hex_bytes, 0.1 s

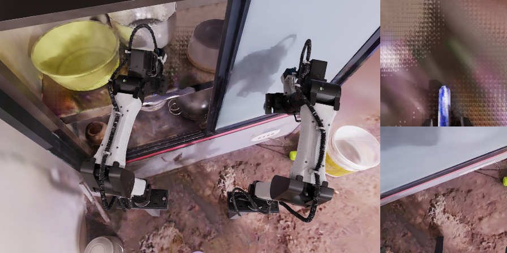R 328 604 428, 1 89 46, 100 1 -3, 94. L -97 598 534, 25 68 69, 94 -1 -33, 23. Camera 909, 2 87 49, 100 -2 0

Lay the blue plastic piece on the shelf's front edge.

8008008008008008000008008078017F1805803908
